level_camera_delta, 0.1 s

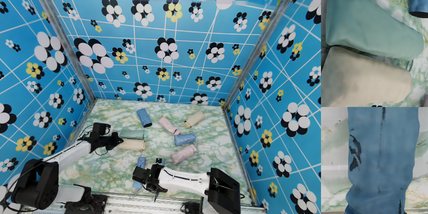R 3 809 170, 6 99 13, 99 -5 -9, 44. L -232 785 410, 53 74 41, 71 -66 26, 0. Camera 874, 1 74 67, 100 -2 0

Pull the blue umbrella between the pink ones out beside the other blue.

R487497510510503505456 L500496495504505498500
